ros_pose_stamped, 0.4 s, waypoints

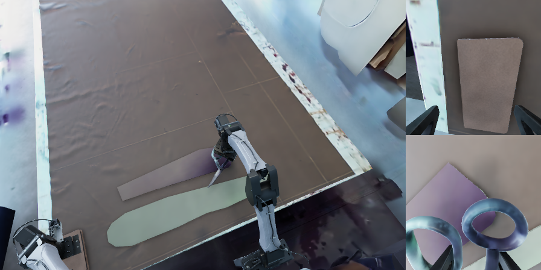R 452 -242 80, 2 0 -100, -77 -64 -2, 48. L 310 506 73, 8 20 -98, 5 -98 -19, 91. Camera 68 22 1063, 47 -18 -86, -36 -93 0
right_pose: {position: {x: 0.4524, y: -0.2417, z: 0.0796}, orientation: {x: -0.905, y: 0.424, z: -0.009, w: 0.005}}
right_gripper: {position: 0.0475}
left_pose: {position: {x: 0.3097, y: 0.5060, z: 0.0726}, orientation: {x: -0.994, y: -0.020, z: -0.043, w: 0.097}}
left_gripper: {position: 0.0913}

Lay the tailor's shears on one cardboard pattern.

right_pose: {position: {x: 0.4761, y: -0.1726, z: 0.0716}, orientation: {x: -0.791, y: 0.611, z: -0.003, w: 0.011}}
right_gripper: {position: 0.0414}
left_pose: {position: {x: 0.3031, y: 0.4969, z: 0.0590}, orientation: {x: -0.997, y: -0.036, z: -0.033, w: 0.056}}
left_gripper: {position: 0.0920}
